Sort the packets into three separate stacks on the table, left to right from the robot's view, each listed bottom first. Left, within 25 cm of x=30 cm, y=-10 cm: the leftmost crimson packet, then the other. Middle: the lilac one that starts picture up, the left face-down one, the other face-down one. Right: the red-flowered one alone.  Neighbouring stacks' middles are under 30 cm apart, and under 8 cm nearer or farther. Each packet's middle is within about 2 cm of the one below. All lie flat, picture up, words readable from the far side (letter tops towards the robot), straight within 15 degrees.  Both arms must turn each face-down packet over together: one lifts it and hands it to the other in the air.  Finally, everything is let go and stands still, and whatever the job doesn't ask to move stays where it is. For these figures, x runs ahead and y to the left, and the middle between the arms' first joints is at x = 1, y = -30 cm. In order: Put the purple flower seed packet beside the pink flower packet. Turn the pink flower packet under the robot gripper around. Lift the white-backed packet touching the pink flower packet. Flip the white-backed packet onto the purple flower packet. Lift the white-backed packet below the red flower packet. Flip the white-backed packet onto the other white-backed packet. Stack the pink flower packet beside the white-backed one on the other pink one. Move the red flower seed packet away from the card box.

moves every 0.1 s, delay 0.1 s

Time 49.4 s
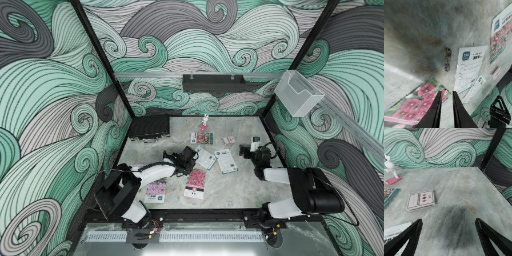C550 R592680363503541591600499497091 L501688333531587538552451570018

L515497508509501497500
L516497506509501497500
L515497507508501497500
L512496507507500497500
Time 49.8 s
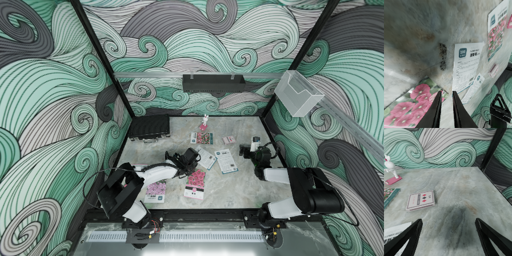C550 R592680363503541591600499497091 L504688333532585541553448567018

L509496507506500497500
L507495506505499497500
L507495506505500496500
L507496505505500497500
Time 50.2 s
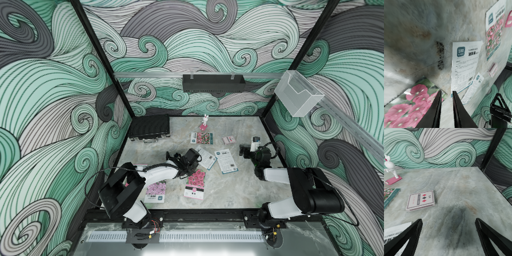C550 R592680363503541591600499497091 L505689334532584543553446566018

L507496505504500497500
L506495504504500497500
L504496504503500498500
L502498502
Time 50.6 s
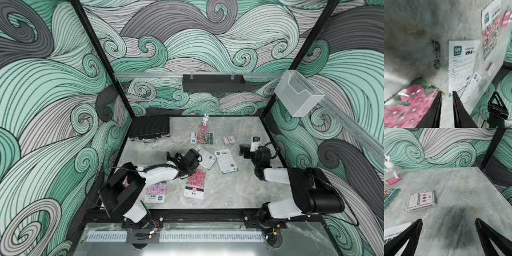C550 R592680363503541591600499497091 L506688335534582545552443564018

hold
hold
hold
hold
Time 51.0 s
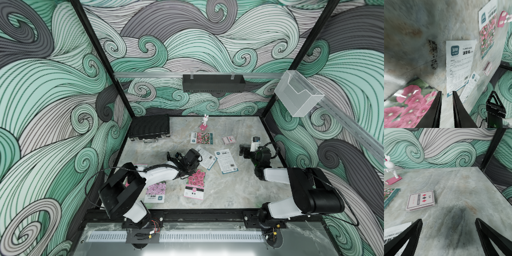C550 R592680363503541591600499497091 L507687335535581547551442563018

L503506503
L506512506499499500500
L509516509
L510514510
L512506512
L512497512503499497500
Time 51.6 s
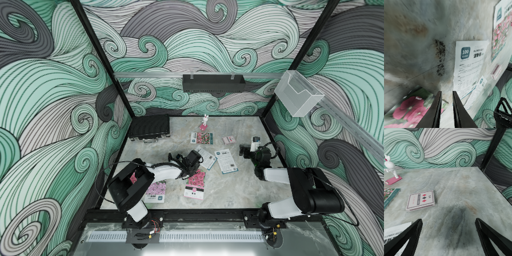C550 R592680363503541591600499497091 L507695335532584544552446566018

L512495512503499497500
L511496512503499497500
L510499511502499498500
L509499510
